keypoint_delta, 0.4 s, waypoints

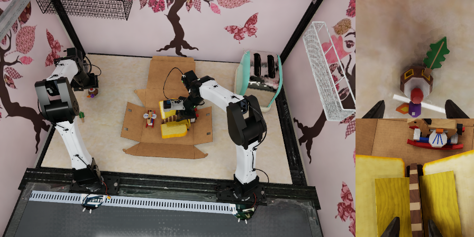R 15 839 488, -49 86 -12, -19 3 98, 33. L -435 859 669, -5 97 25, 98 0 20, 69. Camera 915, 2 87 50, 100 -2 0

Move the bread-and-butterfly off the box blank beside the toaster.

R498501502496500509499498500 L500500500504500501496500499
